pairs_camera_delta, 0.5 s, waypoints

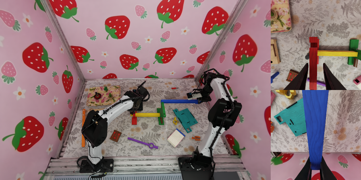R 477 86 897, -1 65 76, 0 -76 65, 19. L -3 131 864, -1 33 95, 100 0 1, 39. Camera 893, 0 -63 -78

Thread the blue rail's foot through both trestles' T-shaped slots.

R: position x=+0 y=+0 z=+0 rotation rx=+0.1 ry=+0.0 rz=+0.0 grip=-19 | L: position x=-2 y=+4 z=+5 rotation rx=-0.3 ry=+0.2 rz=+0.9 grip=-1
